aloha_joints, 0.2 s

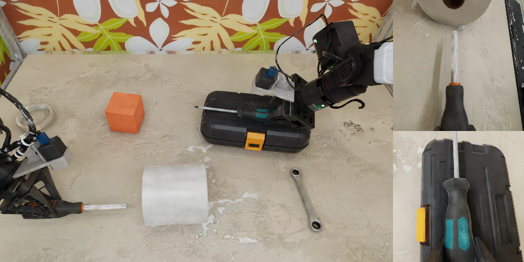R joints 10 101 64 -27 -30 -64, 380 -150 90, 29 55 -78, 95 -21 21, 32. L joints 19 98 51 -69 28 106, 190 284 51, -21 -56 -80, -95 -7 30, 30. Camera -53 28 542, 65 -2 -76, -2 -100 1
[0.323, 1.702, 0.896, -1.197, 0.496, 1.846, 0.32, 0.180, 1.756, 1.118, -0.463, -0.517, -1.122, 0.35]

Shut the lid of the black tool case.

[0.326, 1.669, 0.905, -1.243, 0.547, 1.866, 0.21, 0.194, 1.747, 1.089, -0.443, -0.521, -1.109, 0.23]
